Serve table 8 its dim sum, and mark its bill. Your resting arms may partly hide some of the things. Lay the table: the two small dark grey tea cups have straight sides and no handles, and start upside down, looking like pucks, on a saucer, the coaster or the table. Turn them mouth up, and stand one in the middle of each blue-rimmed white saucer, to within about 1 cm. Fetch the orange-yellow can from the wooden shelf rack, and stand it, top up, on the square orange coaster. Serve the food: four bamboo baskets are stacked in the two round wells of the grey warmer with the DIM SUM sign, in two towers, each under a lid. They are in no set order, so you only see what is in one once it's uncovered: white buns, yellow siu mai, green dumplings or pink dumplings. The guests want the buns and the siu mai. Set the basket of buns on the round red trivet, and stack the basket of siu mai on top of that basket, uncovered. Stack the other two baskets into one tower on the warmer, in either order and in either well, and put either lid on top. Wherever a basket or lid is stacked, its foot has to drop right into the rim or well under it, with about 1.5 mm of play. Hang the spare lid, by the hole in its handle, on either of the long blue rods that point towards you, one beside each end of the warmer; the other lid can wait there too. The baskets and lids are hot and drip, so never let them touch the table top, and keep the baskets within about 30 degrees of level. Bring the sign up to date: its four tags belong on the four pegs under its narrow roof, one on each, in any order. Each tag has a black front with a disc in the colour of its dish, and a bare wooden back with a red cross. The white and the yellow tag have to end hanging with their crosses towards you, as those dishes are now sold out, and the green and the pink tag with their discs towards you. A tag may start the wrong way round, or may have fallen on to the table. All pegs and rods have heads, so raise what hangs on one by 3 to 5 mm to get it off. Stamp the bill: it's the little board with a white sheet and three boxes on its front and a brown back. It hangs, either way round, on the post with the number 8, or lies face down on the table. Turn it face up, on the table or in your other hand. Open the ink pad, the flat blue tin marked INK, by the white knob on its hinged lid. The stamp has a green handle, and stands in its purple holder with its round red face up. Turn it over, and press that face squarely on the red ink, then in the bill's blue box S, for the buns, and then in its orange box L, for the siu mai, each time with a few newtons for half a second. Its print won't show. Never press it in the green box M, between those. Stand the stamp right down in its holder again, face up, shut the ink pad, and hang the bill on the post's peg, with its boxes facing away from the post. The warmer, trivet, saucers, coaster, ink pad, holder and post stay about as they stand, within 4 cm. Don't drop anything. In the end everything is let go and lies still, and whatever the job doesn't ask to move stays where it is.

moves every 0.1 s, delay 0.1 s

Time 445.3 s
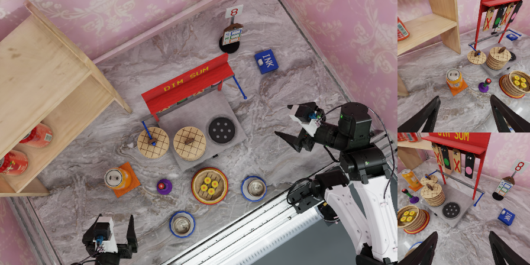C580 R558727297424549541547499588079 L448728233502550587600500497079

done
